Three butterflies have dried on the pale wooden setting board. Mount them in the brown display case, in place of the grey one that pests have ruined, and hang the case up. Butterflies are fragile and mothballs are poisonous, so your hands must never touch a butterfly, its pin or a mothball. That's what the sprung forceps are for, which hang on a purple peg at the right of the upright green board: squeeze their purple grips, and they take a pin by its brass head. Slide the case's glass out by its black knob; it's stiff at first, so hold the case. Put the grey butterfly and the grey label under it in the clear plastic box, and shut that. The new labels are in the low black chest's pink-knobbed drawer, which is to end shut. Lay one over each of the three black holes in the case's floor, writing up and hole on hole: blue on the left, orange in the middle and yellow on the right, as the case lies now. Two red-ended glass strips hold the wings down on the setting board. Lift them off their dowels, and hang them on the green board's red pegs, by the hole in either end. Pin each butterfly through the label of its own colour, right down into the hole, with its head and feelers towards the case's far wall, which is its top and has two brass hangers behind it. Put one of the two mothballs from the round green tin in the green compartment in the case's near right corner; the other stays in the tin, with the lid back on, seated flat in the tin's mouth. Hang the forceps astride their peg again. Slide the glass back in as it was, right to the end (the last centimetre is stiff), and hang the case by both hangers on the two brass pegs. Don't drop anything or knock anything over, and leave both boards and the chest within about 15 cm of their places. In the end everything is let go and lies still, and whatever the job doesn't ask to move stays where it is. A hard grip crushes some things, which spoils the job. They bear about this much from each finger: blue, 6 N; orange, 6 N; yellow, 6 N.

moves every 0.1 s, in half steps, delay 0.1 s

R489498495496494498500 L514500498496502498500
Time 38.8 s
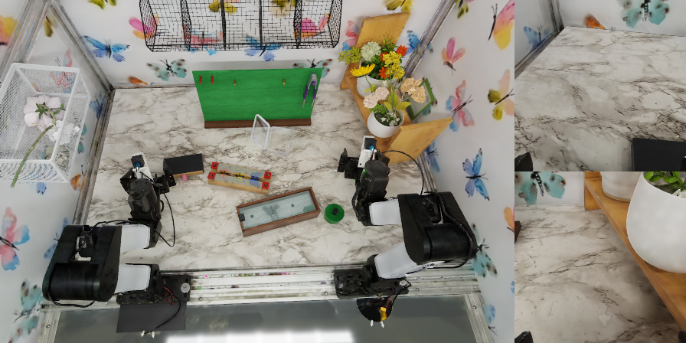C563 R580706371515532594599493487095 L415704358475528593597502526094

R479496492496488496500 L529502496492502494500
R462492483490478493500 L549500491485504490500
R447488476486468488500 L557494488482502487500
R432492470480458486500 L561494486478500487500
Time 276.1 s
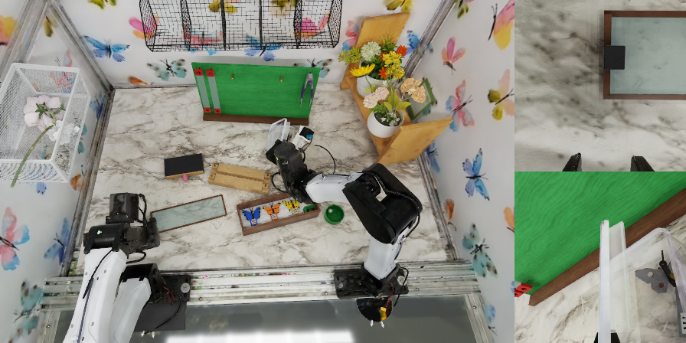C563 R515707381481538590568571485004 L420713304493596525597500525033

R496520494504492524500
R494518495501492521500
R495518493502494514500
R494516495500496509500
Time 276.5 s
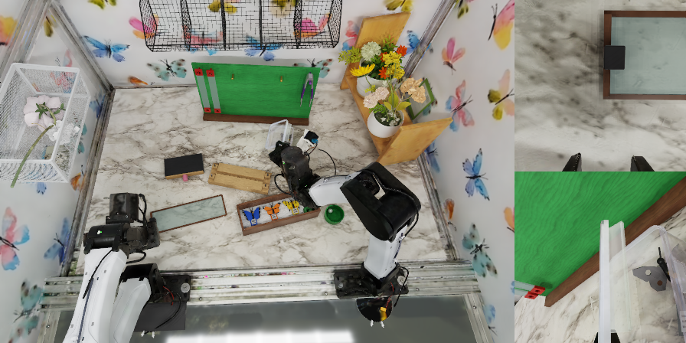C563 R515708381476535591562578486004 L420713304493596525597500525033

R495514493500496504500
R496514494
R498514495
R498514495
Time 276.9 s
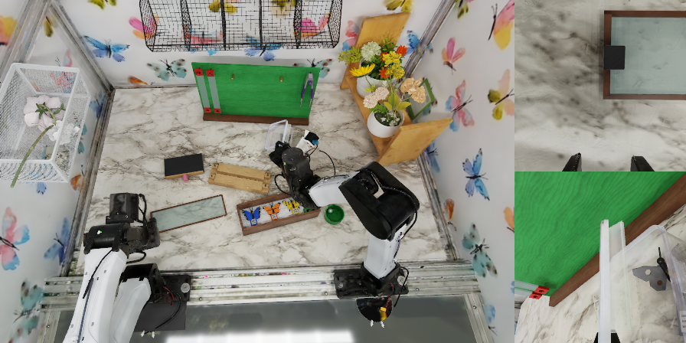C563 R515708380475533591560579487004 L420713304493596525597500525033

R498512495
R500512496
R502512496
R502512496
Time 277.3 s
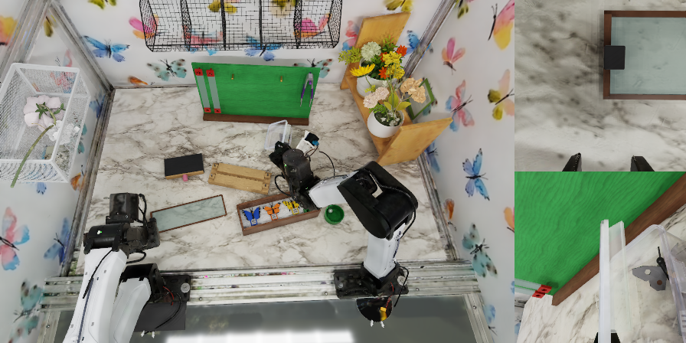C563 R515708380474532591559580488004 L420713304493596525597500525033

R502512496
R502510496
R502510496
R501510498
R502510496
R501510498
R502510496
R501510498
R501510498496500498518
R501510498496498498518
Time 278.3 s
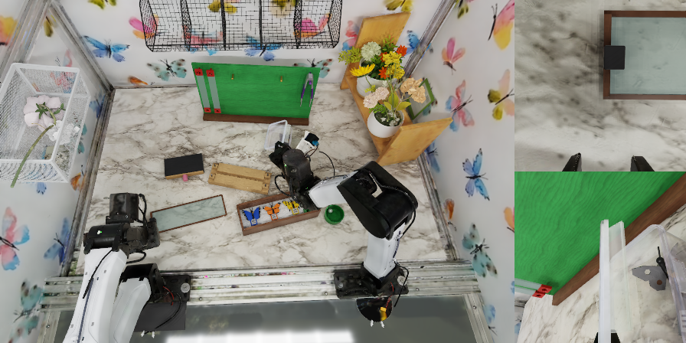C563 R515709380474534590560579487010 L420713304493596525597500525033

R504494488500500500511
R502460483509502504500
R507450463509502504500
R513440451509502504500
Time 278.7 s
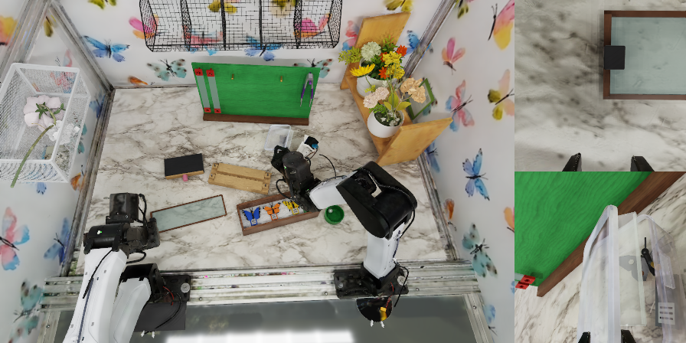C563 R517713375474540588564575484021 L420713304493596525597500525033

R511422456507504499500
R507398468506506496500
R504390488504506488479
R504398500500506482479
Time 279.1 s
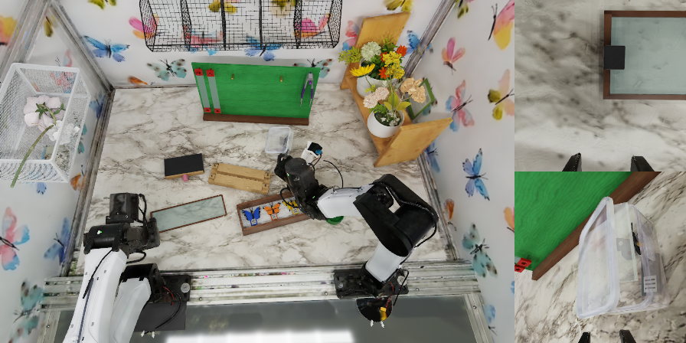C563 R518707367475545586568571482007 L420713304493596525597500525033

R507414517494506472493
R513426520490506466500
R516436526486504462500
R522438531487502460500
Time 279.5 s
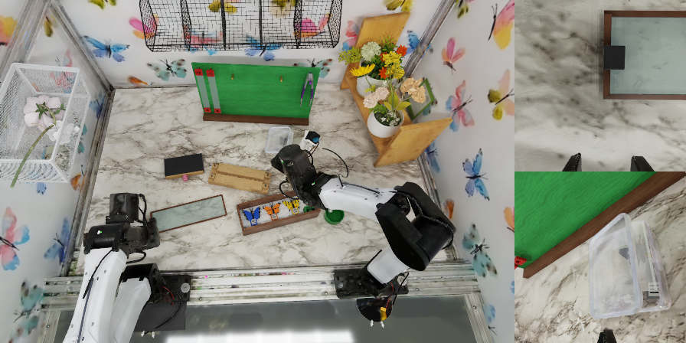C563 R518700370484558580581554477000 L420713304493596525597500525033

R521448539485500459500
R525466544481498457500
R524484546478496455500
R523488543478494455500
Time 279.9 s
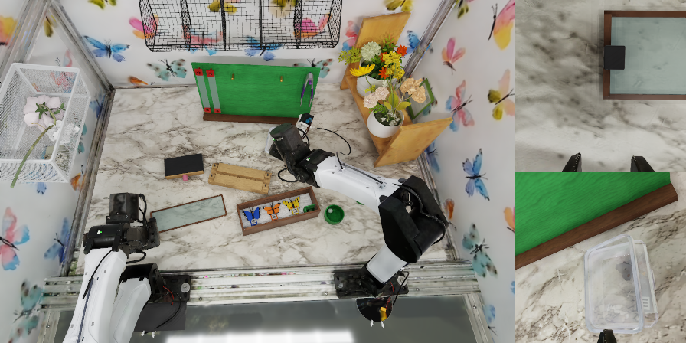C563 R520698376496571570591532474000 L420713304493596525597500525033

R520488546479490458500
R518490545478488460500
R516492544479486462500
R512496542479486467500
